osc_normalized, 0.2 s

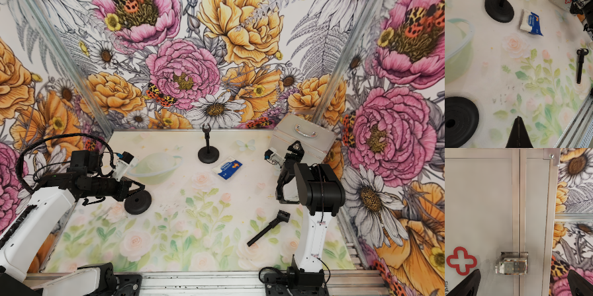R 491 -395 127, 90 -44 1, -1 1 100, 96. L 269 222 193, 36 -62 -70, -53 -75 39, 0. Camera -68 -61 797, 65 -1 -76, -1 -100 0

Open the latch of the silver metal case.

[0.038, -0.020, -0.003, 0.000, -0.001, 0.008, -1.00, 0.000, 0.000, 0.000, 0.000, 0.000, 0.000, 1.00]
